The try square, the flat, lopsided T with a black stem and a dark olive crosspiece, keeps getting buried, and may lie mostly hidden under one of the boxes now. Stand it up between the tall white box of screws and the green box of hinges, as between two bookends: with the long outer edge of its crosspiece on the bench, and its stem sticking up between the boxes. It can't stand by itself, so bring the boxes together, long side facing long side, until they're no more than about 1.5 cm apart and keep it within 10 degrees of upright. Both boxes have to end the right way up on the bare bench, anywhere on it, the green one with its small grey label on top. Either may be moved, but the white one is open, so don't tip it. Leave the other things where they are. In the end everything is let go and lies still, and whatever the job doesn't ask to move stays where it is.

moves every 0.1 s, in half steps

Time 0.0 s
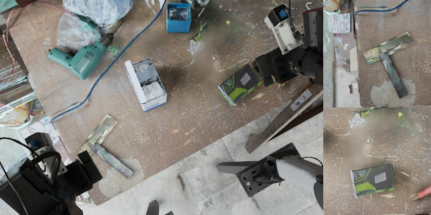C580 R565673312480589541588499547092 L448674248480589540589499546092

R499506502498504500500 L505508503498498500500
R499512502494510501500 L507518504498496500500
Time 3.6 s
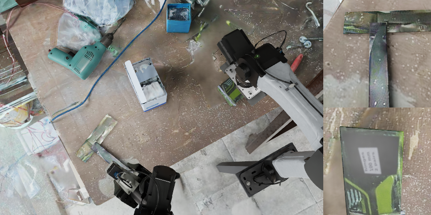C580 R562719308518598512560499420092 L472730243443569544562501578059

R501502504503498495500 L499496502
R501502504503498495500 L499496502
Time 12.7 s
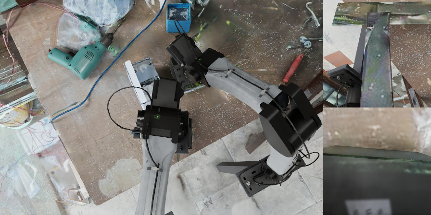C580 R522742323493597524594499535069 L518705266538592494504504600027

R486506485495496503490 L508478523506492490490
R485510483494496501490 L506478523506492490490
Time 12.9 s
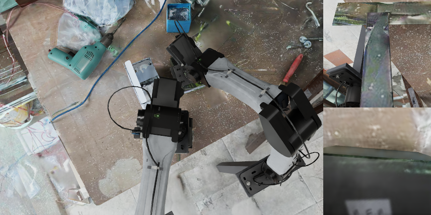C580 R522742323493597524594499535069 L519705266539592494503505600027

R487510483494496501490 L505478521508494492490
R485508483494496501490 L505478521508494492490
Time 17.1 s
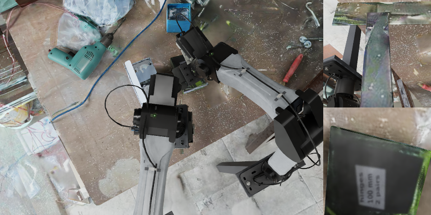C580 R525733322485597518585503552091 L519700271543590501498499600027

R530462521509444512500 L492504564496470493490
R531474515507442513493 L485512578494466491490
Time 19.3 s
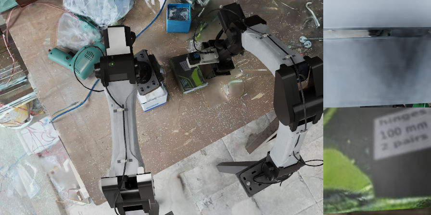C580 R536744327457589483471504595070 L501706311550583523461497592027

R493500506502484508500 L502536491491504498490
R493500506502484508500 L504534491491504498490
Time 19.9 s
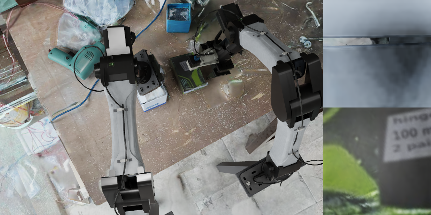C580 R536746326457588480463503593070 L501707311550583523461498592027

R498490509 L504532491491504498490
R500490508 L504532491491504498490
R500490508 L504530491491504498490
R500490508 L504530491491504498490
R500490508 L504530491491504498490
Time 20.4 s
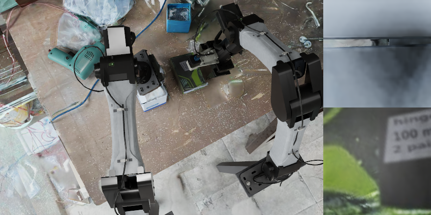C580 R535745327456588480463502593070 L501707311550583523461498592027

R500490508 L504530491491504498490
R498492507 L504530491491504498490
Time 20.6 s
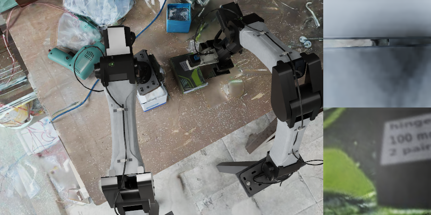C580 R535745327456587480463502593070 L501707311550583523461498592027

R499496504 L504530491491504498490
L502526491494504500490
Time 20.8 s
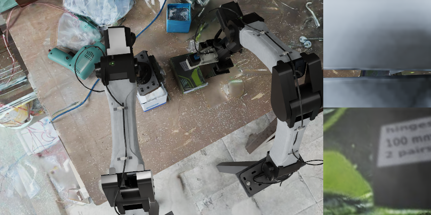C580 R534744327455587480462502593070 L501709311551583521462500593027

L500516494
L501506496
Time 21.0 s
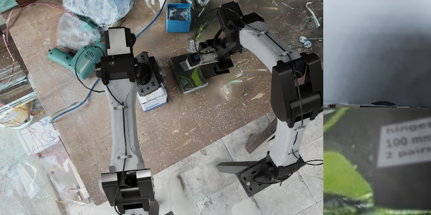C580 R534744327455587480462502593070 L502710310551583520463500593027

L501504498
L501504498
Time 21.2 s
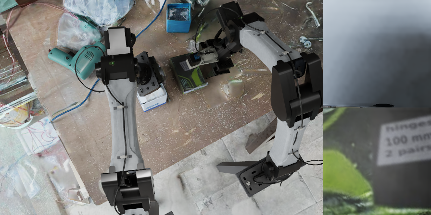C580 R535744327455587480463502593070 L502710310551583520463500593027

L501504498
L501504498
L501504498
L501504498
L501504498
L501504498
L501504498
R495500497 L501504498
R488500495 L501504498
R474500488 L501504498
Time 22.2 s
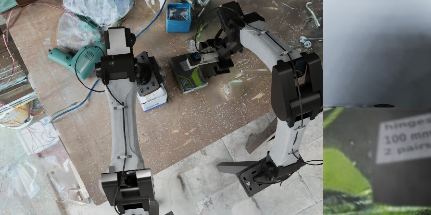C580 R535744327455587480463502593070 L502710310551583520464500593027

R463500483499500502500 L500504498
R447500472497498503500 L500504498
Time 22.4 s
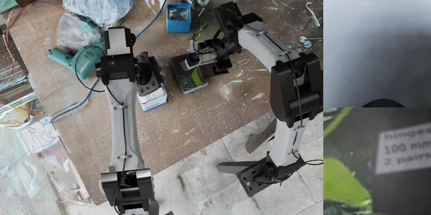C580 R533744327455587480463502593070 L502710310551583520464500593027

R440498466497498505500 L500504498
R436498461495498505500 L500504498
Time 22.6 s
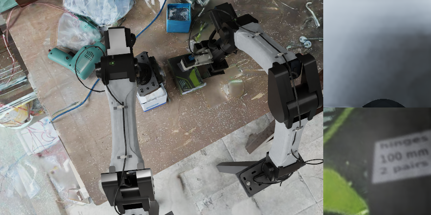C580 R529744326454587480462501593070 L502710310551583520464500593027

R430498454494498508500 L500504498
R431496449491498506500 L501504498
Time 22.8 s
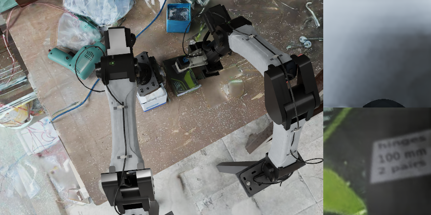C580 R525744325454587480461501592070 L502710310551583520464500593027

R432496445491500506500 L501504498
R437494448491500506500 L500504498
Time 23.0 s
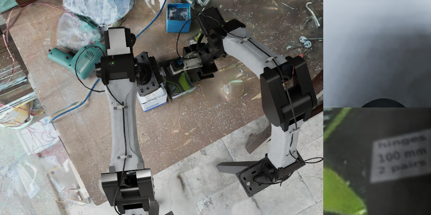C580 R521745323454586480462501592070 L501710310551583520464500593027

R442494449491500506500 L500504498
R451492455493498506500 L500504498
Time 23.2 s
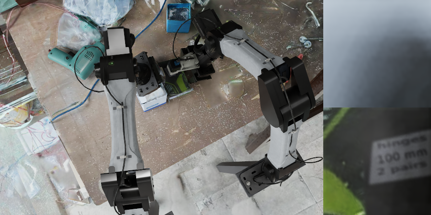C580 R520745322454587480463502593070 L501710310551583521463499593027

R454492456494496508500 L500504498
R458490457494494510500 L501504498
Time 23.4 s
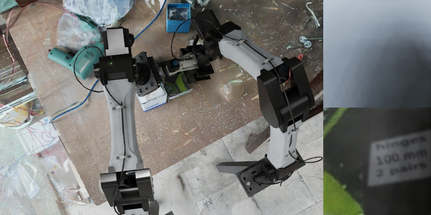C580 R519745322455587480464502593070 L501710310551583521463499593027

R458490457494494510500 L501504498
R460490458494492510500 L503504497
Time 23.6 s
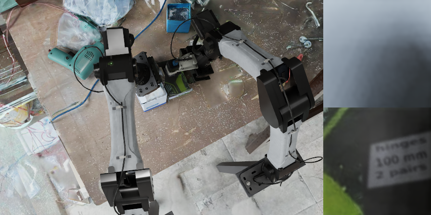C580 R519745322455587480464503593070 L501710310551583521463499593027

R460490458494492510500 L503504497
R460490458494492510500 L503504497
R460490458494492510500 L503504497
R460490458494492510500 L501504498
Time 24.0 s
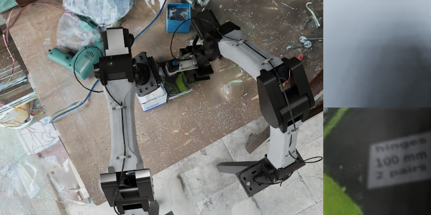C580 R519745322455587480464502593070 L501710310551583521463499593027

R460490458494492510500 L503504497
R463490460495492512500 L504504499
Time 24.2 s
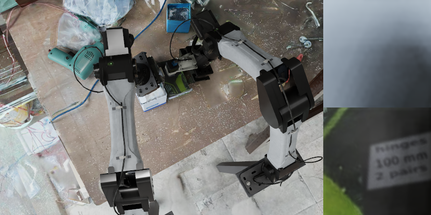C580 R519745322455587481464502593070 L501710310551583521463499593027

R465490459495492512500 L504504499
R465490459493492512500 L504504499
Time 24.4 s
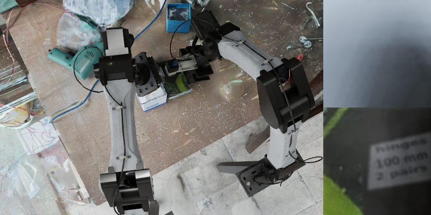C580 R519745322455587481464502593070 L501710310551583521463499593027

R463488460492492510500 L504504499
R465490459492492510500 L504504499
R463488462492492510500 L504504499
R463488460492492510500 L504504499
R463488462493492512500 L504504499
R463488462492492510500 L504504499
R465488461492492510500 L502504500
R500500500500500500500 L502504500
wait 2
R497500497 L502502500
R504498501 L502504500
R511496503 L502506501
R527476510499500504500 L502508500
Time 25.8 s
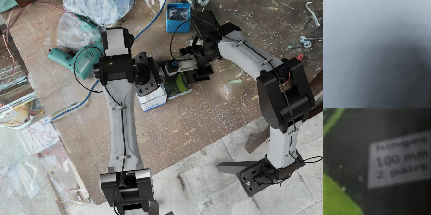C580 R519745322455587481464502593070 L501710310551583521463499593027

R542456520500500506500 L504508499
R545430524499498511500 L504508499498500499538
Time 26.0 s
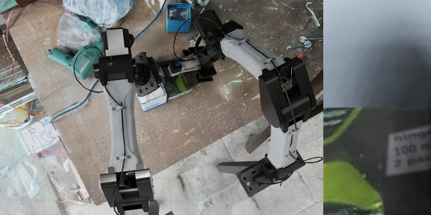C580 R522743320455586476464507593070 L501710310551583521463500593032

R541408539508500515500 L504508499498500499538
R535402541510500516500 L502506500498500500528
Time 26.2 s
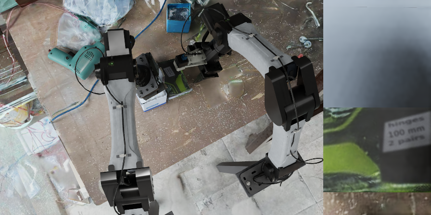C580 R525738322452584474464509593070 L501712309551584518462503593063

R534396535512498515500 L500494506
R534392535512498515500 L500488506506502500500
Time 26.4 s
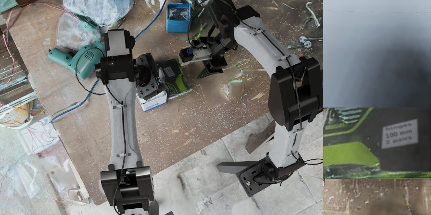C580 R527731323450582473464509593070 L501713309552584518462503592064

R533404531512500515500 L498488509507502502500
R528418530514500513500 L495480505506502500500
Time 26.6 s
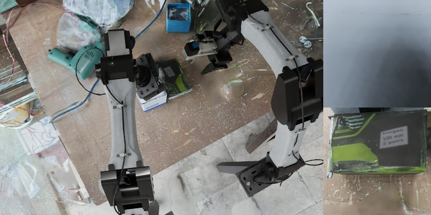C580 R529725325447580473464508593070 L501713309552584518462504592064

R526430522511500510500 L493474504507502502500
R521448519512500505500 L483454504509502502500
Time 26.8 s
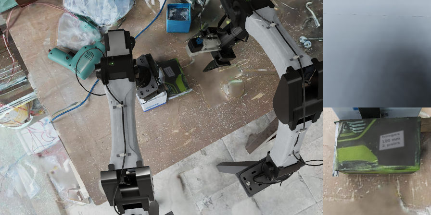C580 R530721326445579472463507593070 L501713308552584516462506592064

R517464518513500503500 L472436505511502501500
R516476513511500501500 L465420501517506504500
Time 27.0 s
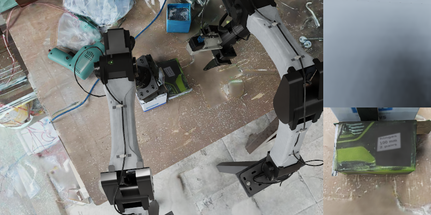C580 R530720326444578473463505593070 L501709306552584514462508592064

R518478512510502499500 L459416492523510502500
R518478512510502499500 L459422469528520503500
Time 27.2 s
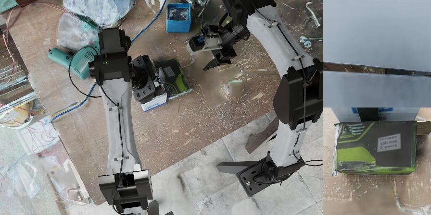C580 R529720326444578473462505592070 L499707304553584513463509593064

R518478512508502500500 L464420458532526504500
R518478512508502500500 L475418457534526504500
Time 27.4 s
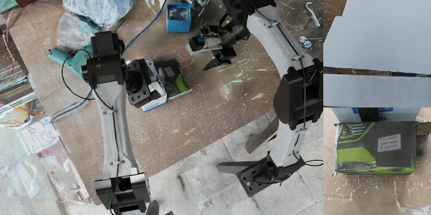C580 R529720326444578473462505592070 L497704301553584512468507594064

R518480512510502499500 L481420457536526503500
R518482512510504498500 L484434461532524504500
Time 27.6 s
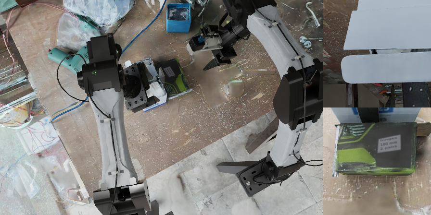C580 R529720326443578473462505592070 L496701297554583513473502596064

R518482512508504498500 L485444465528520503500
R518482512508504498500 L484448471526518504500
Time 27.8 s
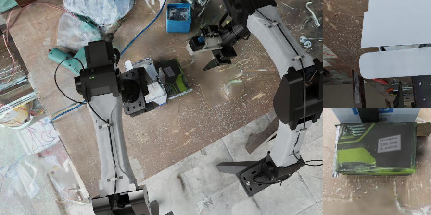C580 R529720326443578473462505592070 L496700294555583513477500597064

R518482512510504498500 L485448475526516504500
R518482512510504498500 L484450479524514504500
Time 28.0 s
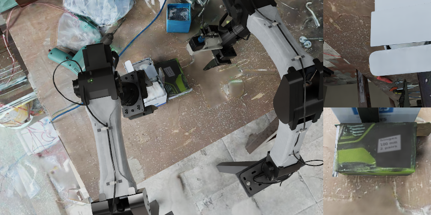C580 R529720326443578473462505592070 L496699292555582512480499598064

R518482512508504498500 L487450481524512504500
R519482512508504498500 L487452483524510504500
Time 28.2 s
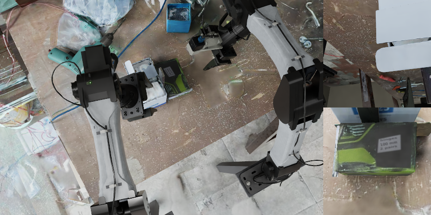C580 R529720326443578473462505592070 L496698291555582512482498598064

R518482512510504498500 L485454483524510504500
R518482512510504498500 L486454485521510503500
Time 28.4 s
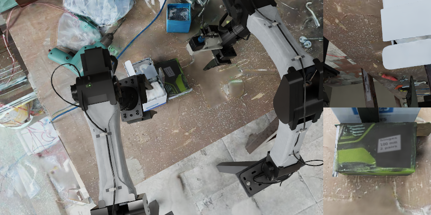C580 R529720326443578473462505592070 L496698290556582512484496599064

R518482512508504498500 L485456489521508503500
R519482512508504498500 L486458495519506503500
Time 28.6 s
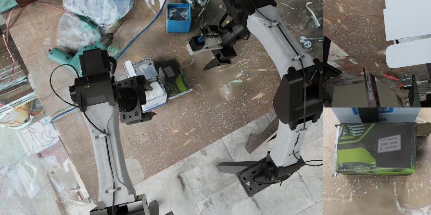C580 R529720326443578473462505592070 L495697289556582512485496599064

R518482512510504498500 L487460497519504503500
R518482512510504498500 L489460499519504503500
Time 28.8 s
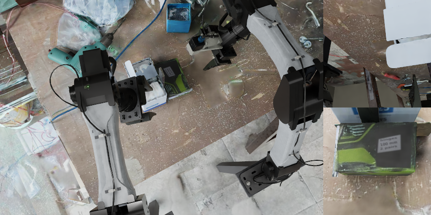C580 R529720326443578473462505592070 L495697289556582512485496599064

R518482512508504498500 L489460499519502503500
R519482512508504498500 L487460499519502503500
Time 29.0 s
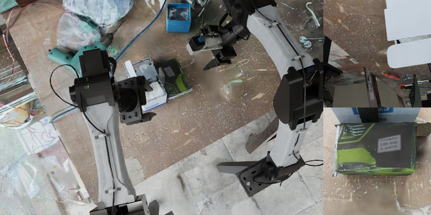C580 R529720326443578473462505592070 L495697289556582511486496599064

R518482512510504498500 L487458499519502503500
R518482512510504498500 L487458499517502504500
